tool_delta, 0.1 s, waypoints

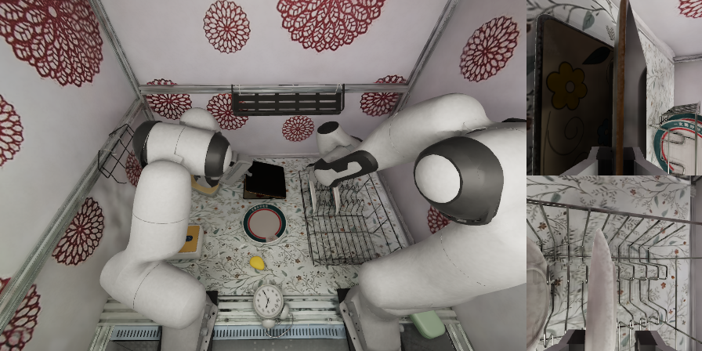R 293 709 574, 32 95 0, 95 -32 1, 31. L -82 823 692, 81 59 1, 59 -81 1, 4. Camera 897, -1 76 64, 100 1 0

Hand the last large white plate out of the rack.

R500512503498500500501 L500498501500499500496
